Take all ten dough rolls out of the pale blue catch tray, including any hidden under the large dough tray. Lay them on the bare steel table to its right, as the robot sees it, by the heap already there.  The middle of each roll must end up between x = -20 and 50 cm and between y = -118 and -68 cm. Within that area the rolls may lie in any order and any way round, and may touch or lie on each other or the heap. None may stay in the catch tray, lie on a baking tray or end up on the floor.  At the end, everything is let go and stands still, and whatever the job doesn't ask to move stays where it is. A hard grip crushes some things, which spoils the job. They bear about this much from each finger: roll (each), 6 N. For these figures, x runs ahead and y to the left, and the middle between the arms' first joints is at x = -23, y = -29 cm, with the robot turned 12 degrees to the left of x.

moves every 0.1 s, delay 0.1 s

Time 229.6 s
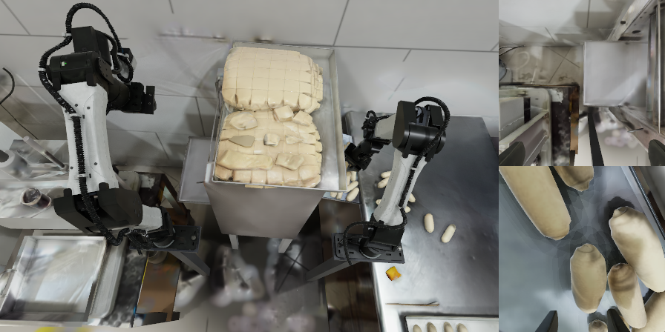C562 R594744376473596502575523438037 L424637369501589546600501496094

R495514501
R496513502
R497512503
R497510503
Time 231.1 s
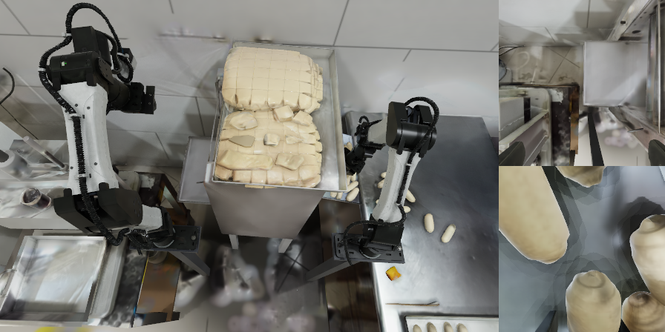C562 R592751376473596502576523439034 L424637369501589546600501496094

R499502498500499500491
R500500497
R500500497
R499500497
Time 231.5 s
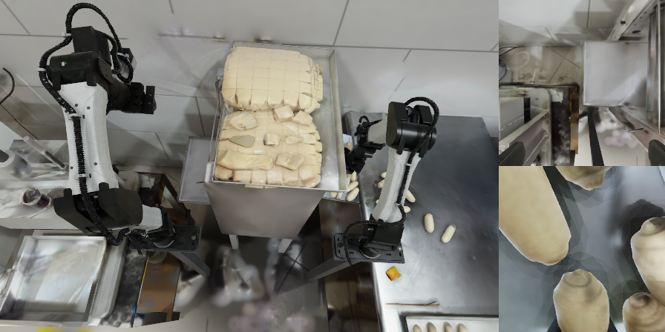C562 R592751376473596502576523439024 L424637369501589546600501496094

R500500497
R499500498
R501496497
R502492497
R504483497
R507473497
R509465496
R510458497
R509465496
R507476493
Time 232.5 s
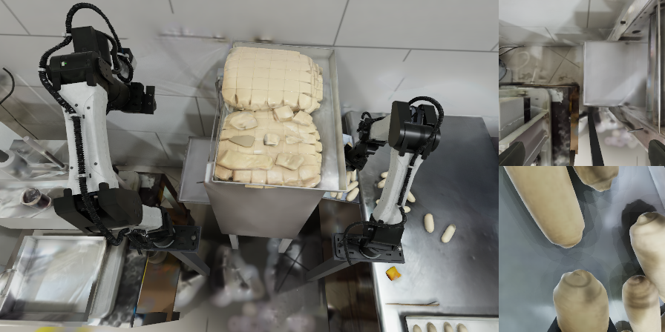C562 R593745378473596503577524441023 L424637369501589546600501496094

R505484491497500501500
R504486492
R504487494
R505487495
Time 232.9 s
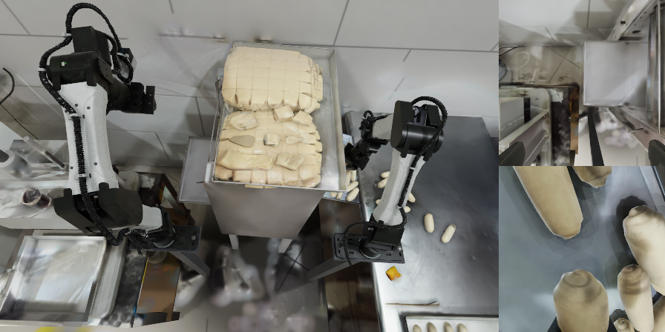C562 R593744377473596502577523441023 L424637369501589546600501496094

R504487497
R503490499
R500495498
R499500497
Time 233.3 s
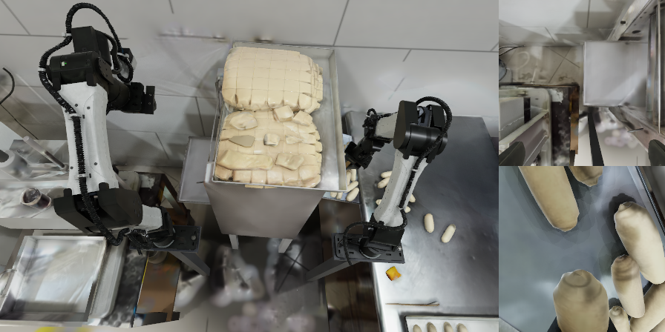C562 R594740376472596502577523440023 L424637369501589546600501496094

R499502497
R500502498
R500502499
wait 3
R509501502
R517500505500500498500
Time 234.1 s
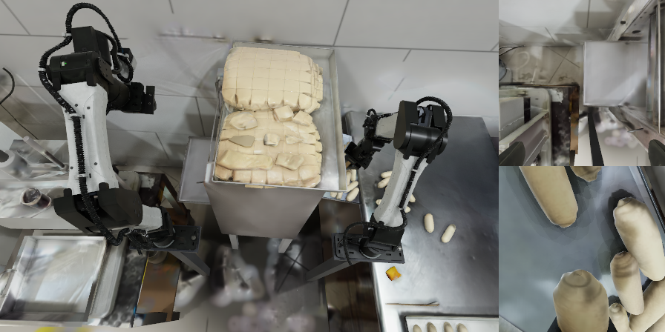C562 R594740376472596501577523440023 L424637369501589546600501496094

R530499509500499497500
R540498515500497495500
R542501515500496494500
R544507510497494492500
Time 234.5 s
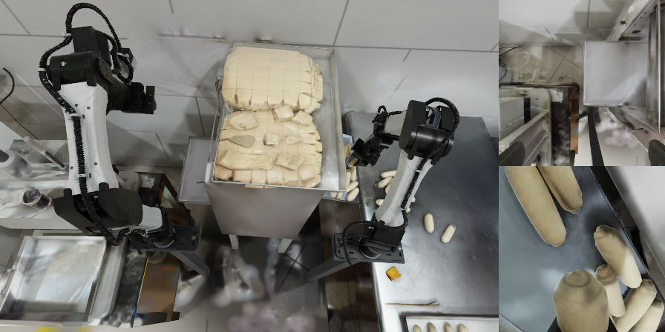C562 R603737380473596505577524440023 L424637369501589546600501496094

R543511503495493491500
R545512503494493491500
R547511505495493490500
R549511506495493490500
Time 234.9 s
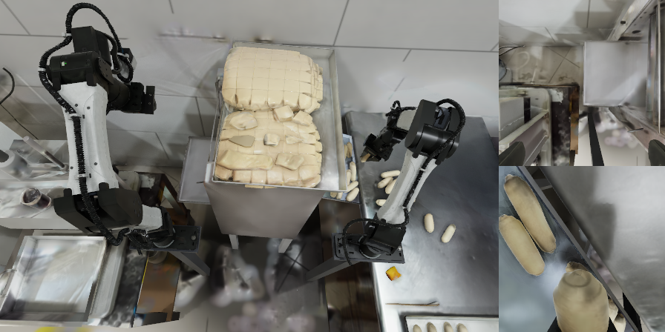C562 R616737384478597505580521444023 L424637369501589546600501496094

R548512505495492489500
R548513504495492490500
R548514504495493490500
R544514503495493491500
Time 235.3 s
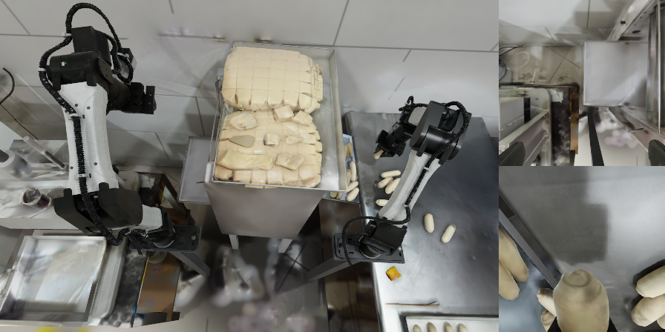C562 R631737388486599505584515448023 L424637369501589546600501496094

R543518503495494491500
R541522503494494491500
R533523502494495493500
R526528499494496494500
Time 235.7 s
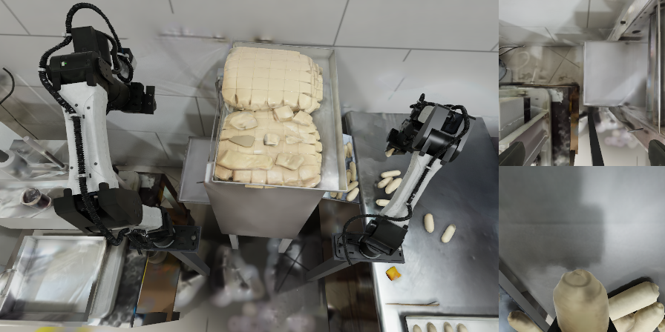C562 R643739392492600505587509452023 L424637369501589545600501496094

R518531496495497495500
R515532496495497495500
R512531497496498495500
R512528500498499495500
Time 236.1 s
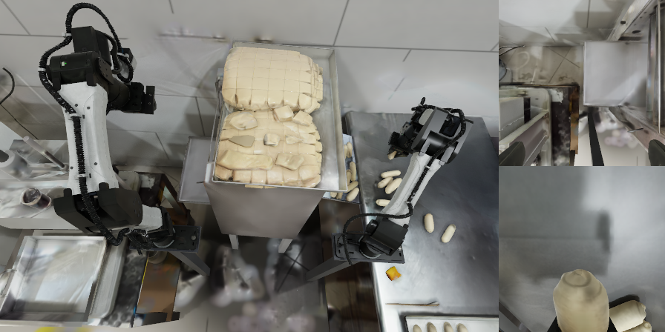C562 R647745391493600501589507454023 L424637369501589545600501496094

R511524502499499495500
R512522504500500494500
R513520505500500494500
R513520505501500494500
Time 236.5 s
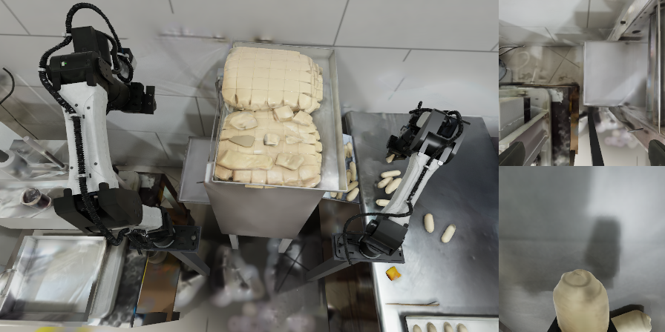C562 R647749390492600499589506455023 L424637369501589545600501496094

R512520506501500494500
R512521505501500494500
R511519504500500494500
R511517504500500495500
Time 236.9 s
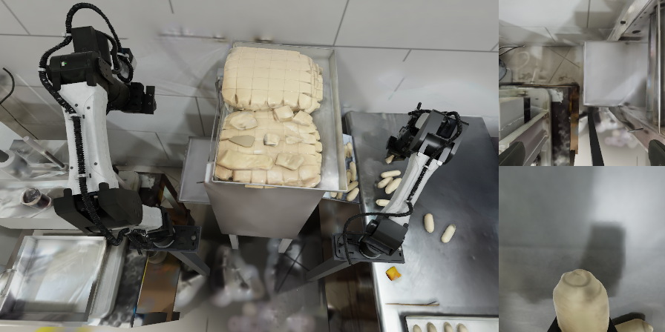C562 R647751390493600500589506455023 L424637369501589545600501496094

R512514505500500495500
R512513505501500494500
R511514503500500495518
R509516502500500495518
